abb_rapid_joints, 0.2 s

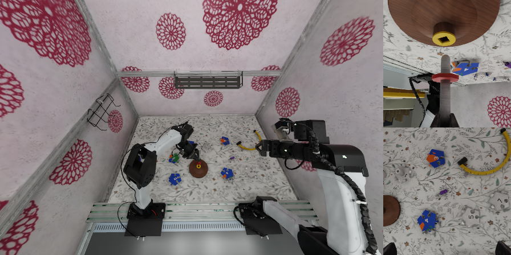R joints -3 62 91 -86 -8 3, 212 -289 327, 56 11 -82, -1 -99 -14, 94. L joints -31 110 85 -64 46 -91, 245 16 132, -35 -61 -71, 86 -50 0, 10. Camera -56 59 799, 64 0 -77, 0 -100 0
T_ROB_R: MoveAbsJ [-3.1,61.7,91.3,-85.7,-8.0,3.1], vmax, fine, tool0;
T_ROB_R: g_MoveTo 93.8;
T_ROB_L: MoveAbsJ [-31.1,110.0,84.9,-64.4,45.7,-91.4], vmax, fine, tool0;
T_ROB_L: g_MoveTo 9.6;

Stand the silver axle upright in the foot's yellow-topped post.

T_ROB_L: MoveAbsJ [-31.4,110.2,83.8,-63.0,45.2,-91.8], vmax, fine, tool0;
T_ROB_L: g_MoveTo 0.0;
